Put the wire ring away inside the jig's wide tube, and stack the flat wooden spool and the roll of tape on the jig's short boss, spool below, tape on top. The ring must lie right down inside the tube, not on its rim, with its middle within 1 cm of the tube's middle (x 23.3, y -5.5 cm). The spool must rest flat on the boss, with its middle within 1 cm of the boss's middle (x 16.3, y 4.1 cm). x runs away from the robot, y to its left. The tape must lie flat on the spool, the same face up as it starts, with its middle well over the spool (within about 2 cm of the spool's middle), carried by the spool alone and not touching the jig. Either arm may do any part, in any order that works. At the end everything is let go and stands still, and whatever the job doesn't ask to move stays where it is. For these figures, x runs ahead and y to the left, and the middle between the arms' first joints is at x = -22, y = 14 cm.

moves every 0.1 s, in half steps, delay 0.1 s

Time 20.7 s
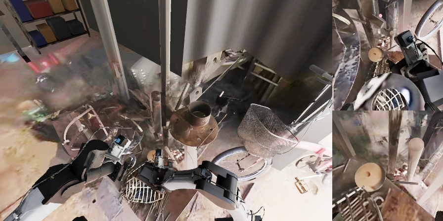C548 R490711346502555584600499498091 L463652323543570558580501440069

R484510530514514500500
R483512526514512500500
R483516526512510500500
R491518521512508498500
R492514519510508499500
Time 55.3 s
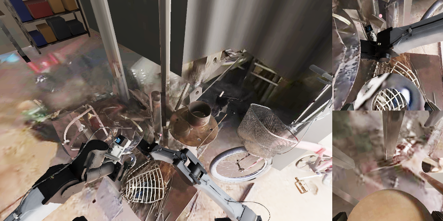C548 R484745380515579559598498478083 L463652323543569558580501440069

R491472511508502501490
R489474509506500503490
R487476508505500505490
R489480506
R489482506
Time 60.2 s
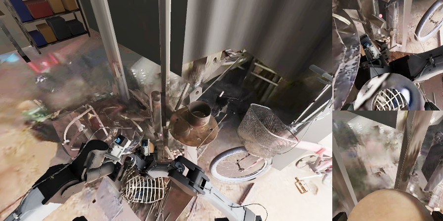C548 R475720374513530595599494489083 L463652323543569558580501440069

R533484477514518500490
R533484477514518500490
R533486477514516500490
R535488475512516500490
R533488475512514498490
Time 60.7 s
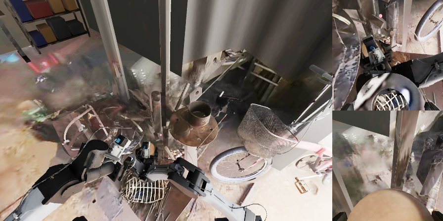C548 R477716370519523596598497482083 L463652323543569558580501440069

R531486476512514498490
R531486476512512498490
R533488473510512497490
R533488472507510495490
R534484467507510495490
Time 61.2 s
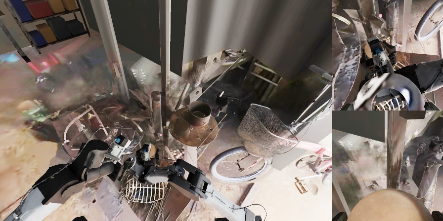C548 R479713366523518596597497477083 L463652323543569558580501440069

R534482465507508495490
R535478463506508501490
R537478463503508508490
R539478461496504513490
R537478461488498520490
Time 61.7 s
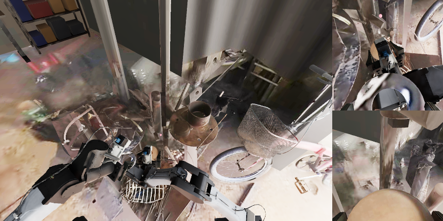C548 R483708360525518595597494476083 L463652323543569558580501440069

R540484454476492517490
R542492448467486510490
R545500444461480507490
R548506439458476505490
R556504438456472500490
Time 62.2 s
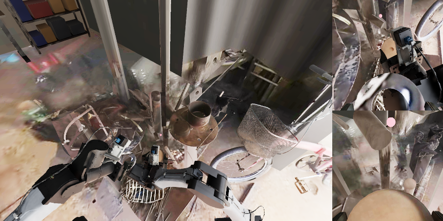C548 R490699351516535593599500483083 L463652323543569558580501440069

R558500438455470496490
R542510454467476492490
R543504456469478492490
R554500453466476488490
R564476451468480490490
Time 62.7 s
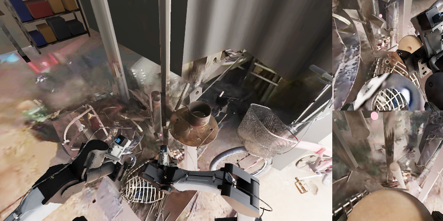C548 R499692341500554584600501499083 L463652323543569558580501440069

R558452454475486495490
R556438464477490495490
R553430471479492493490
R537410487482500498490
R526394501486506504490
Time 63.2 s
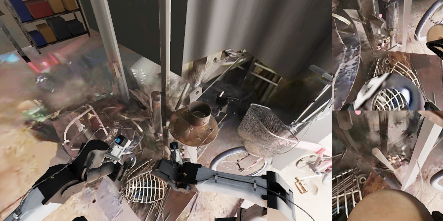C548 R511676331496568574600496508083 L463652323543569558580501440069

R518398516491514507490
R515408522493518507490
R511418539491522505490
R507432554490526503490
R501466568488526500490
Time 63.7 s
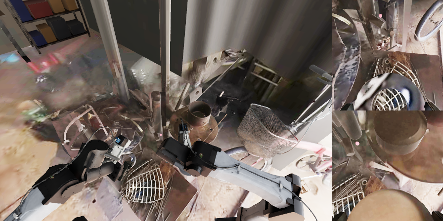C548 R517649334499571570600501501083 L463652323543569558580501440069

R495492569488524500490
R494510563486520500490
R494520545488514498490
R495524539490512497490
R495526537490512497490
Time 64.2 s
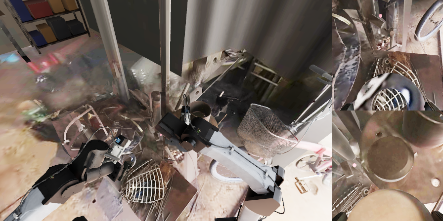C548 R517641344505574567599503489083 L463652323543569558580501440069

R495530539489512495490
R495532535491512495490
R496532533491510495490
R498532531491510495490
R498530531491510495490
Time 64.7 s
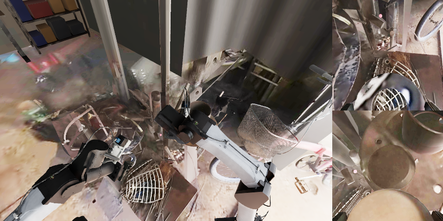C548 R517640349507575565599504485083 L463652323543569558580501440069

R498532531491510493490
R495534527491508493490
R497536523491508495490
R496536517493506495490
R498536514493506495490
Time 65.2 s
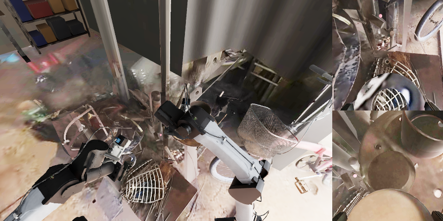C548 R517640352508576564598504483083 L463652323543569558580501440069

R498536514493506493490
R498536514493506493490
R498532512493504495490
R499522508496504497490
R500510502
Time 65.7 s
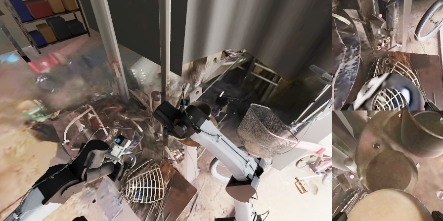C548 R517643353511577562598502481083 L463652323543569558580501440069

R500506500
R500506500
hold
hold
hold
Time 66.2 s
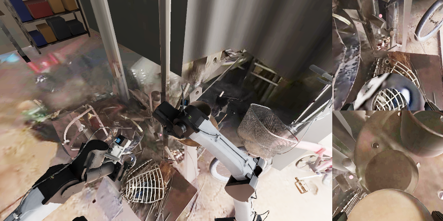C548 R516644354511578562598502480083 L463652323543569558580501440069

R505512520496498499490
R509524539490498499490
R512534559486498502490
R505532566486494504490
R499522553489492506490
R495514539493490507490
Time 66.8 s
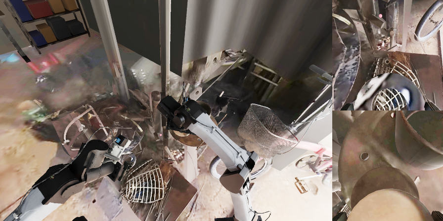C548 R520651363515582555597499475083 L463652323543569558580501440069

R491510523495490507490
R490508517497490506490
R492512513499490504490
R494518513498492502490
R499514504496494499490
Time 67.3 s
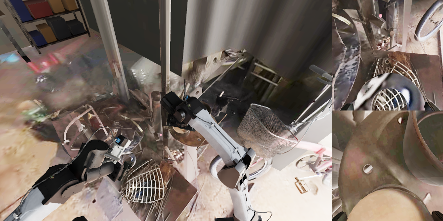C548 R520655369511584552597502477083 L463652323543569558580501440069

R500500500498494500490
R500498500498494500514
R500500500498494500510
R500498498498494500507
hold
